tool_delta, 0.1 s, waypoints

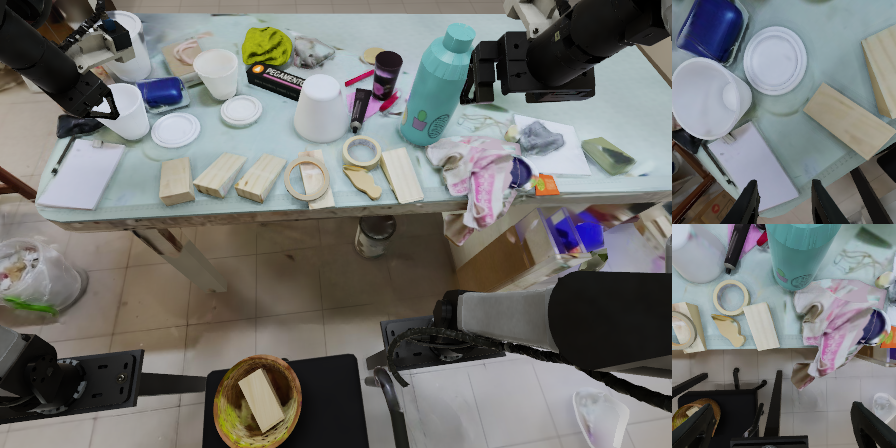R 238 282 345, -5 90 43, 99 0 10, 93. L -374 402 419, 3 94 33, 78 19 -59, 36. Camera 580, 5 89 46, 100 -6 0

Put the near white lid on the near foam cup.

L533493536500498526499
